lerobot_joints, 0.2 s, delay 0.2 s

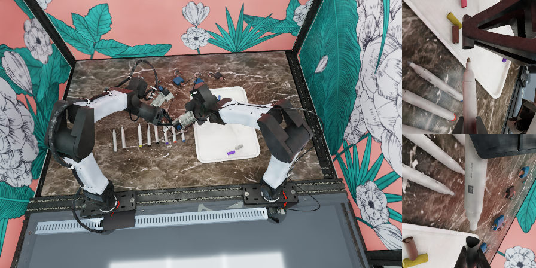R joints 41 98 57 -6 -1 -91, 343 -16 88, 52 45 -72, 55 47 69, 10. L joints -24 103 64 -38 51 9, 286 62 90, -13 -77 -62, -52 -48 70, 11. Camera -193 -45 888, 47 -1 -88, -6 -100 -2
{"right_j1.pos": 40.9, "right_j2.pos": 97.8, "right_j3.pos": 57.4, "right_j4.pos": -6.3, "right_j5.pos": -0.6, "right_j6.pos": -91.0, "right_grip.pos": 11, "left_j1.pos": -23.6, "left_j2.pos": 102.6, "left_j3.pos": 64.1, "left_j4.pos": -37.5, "left_j5.pos": 50.6, "left_j6.pos": 9.4, "left_grip.pos": 12}

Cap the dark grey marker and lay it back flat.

{"right_j1.pos": 44.6, "right_j2.pos": 97.9, "right_j3.pos": 57.5, "right_j4.pos": -6.2, "right_j5.pos": 1.8, "right_j6.pos": -88.3, "right_grip.pos": 0, "left_j1.pos": -23.6, "left_j2.pos": 102.6, "left_j3.pos": 64.1, "left_j4.pos": -37.5, "left_j5.pos": 50.4, "left_j6.pos": 9.4, "left_grip.pos": 0}
